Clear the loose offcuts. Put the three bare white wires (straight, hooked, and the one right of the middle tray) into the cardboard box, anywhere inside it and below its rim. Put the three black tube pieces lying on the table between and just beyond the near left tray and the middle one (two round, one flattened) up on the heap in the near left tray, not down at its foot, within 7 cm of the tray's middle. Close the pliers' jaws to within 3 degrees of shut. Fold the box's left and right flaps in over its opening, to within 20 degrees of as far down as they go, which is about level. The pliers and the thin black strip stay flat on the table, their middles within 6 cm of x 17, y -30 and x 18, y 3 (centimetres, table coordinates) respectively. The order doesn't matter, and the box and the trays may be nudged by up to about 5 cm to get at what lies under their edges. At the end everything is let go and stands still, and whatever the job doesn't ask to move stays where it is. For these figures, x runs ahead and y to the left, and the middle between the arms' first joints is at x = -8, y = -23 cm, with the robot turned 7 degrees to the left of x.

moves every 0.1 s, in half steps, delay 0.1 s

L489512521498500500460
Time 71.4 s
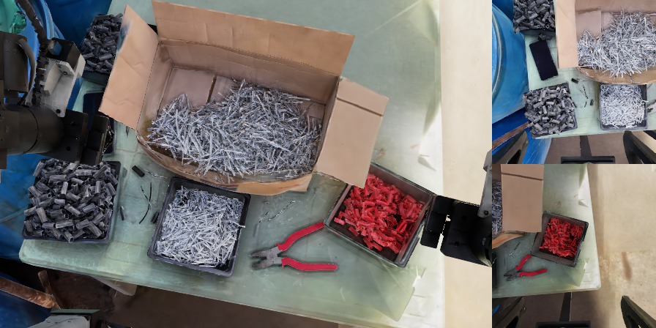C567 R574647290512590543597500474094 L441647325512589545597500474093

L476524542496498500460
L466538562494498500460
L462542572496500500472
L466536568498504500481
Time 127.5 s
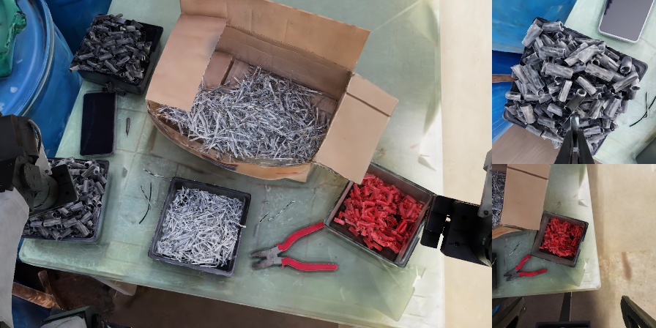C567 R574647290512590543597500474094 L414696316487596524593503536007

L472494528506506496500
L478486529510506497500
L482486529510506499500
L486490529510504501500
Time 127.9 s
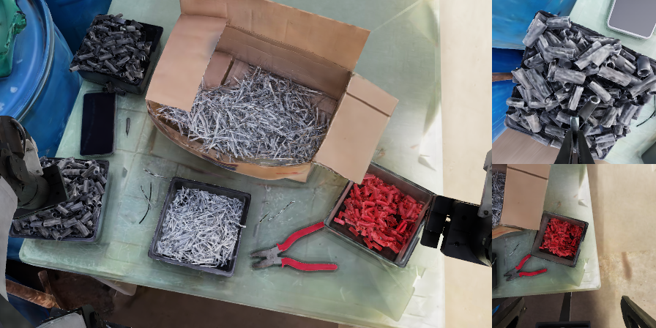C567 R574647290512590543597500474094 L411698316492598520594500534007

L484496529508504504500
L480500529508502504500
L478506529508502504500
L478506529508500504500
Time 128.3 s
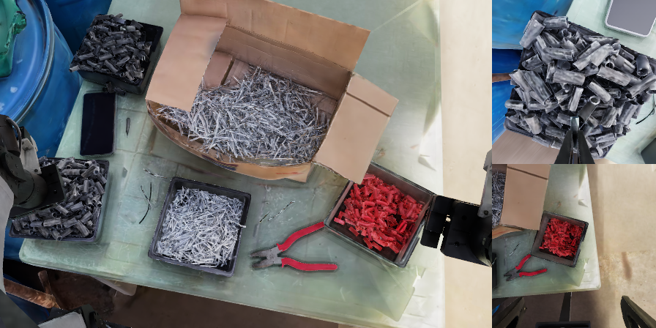C567 R574647290512590543597500474094 L411699316495598519594498533007

L478504529508500506500
L478504529508500508500
L480504527509500509500
L480504527511498509500
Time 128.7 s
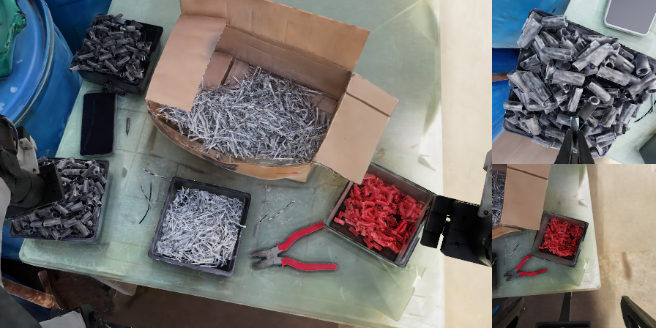C567 R574647290512590543597500474094 L411699316497598519595497532007

L480504527511498509500
L480504527511498509500
L480504527511498509500
L480504527511498509500
L480504527511498509514
L480504527511498509510
L482504529511498509505
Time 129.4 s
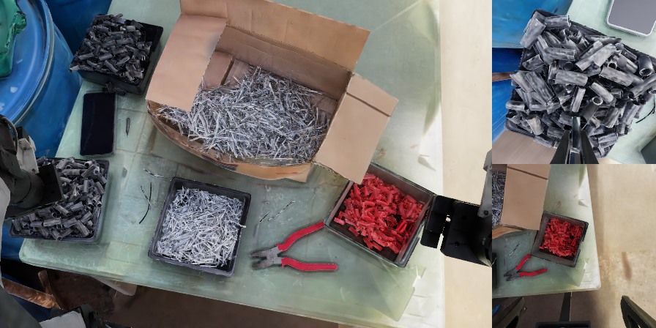C567 R574647290512590543597500474094 L410699316495598518594498533015

L488504531510500507500
L488504531510500505500
L488504531510500505500
L488504531510500505500
L488504531510500505500
L488504531510500505500
L500484532510502505500
L510466533508502506500
L534454538506502504500
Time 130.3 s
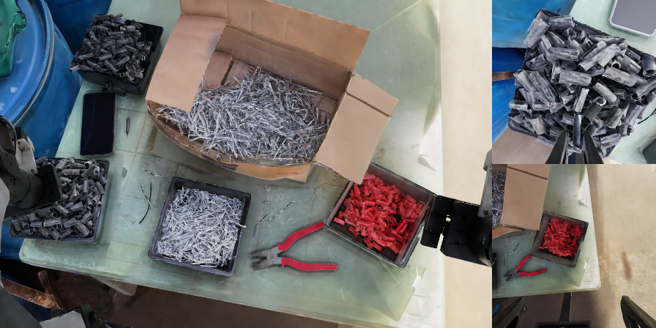C567 R574647290512590543597500474094 L410699316495598518594499533018

L559446543504502504500
L572442536502500502500
L576464525496498500500
L577484521494494500500
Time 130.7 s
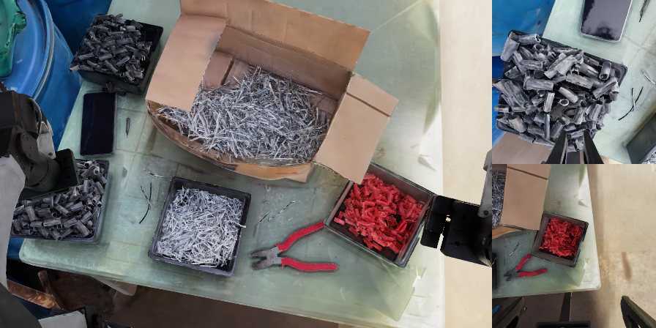C567 R574647290512590543597500474094 L419694322496598518596499527018

L579500519492492498500
L559498518496490500500
L551504523498490500500
L552514529500492500500
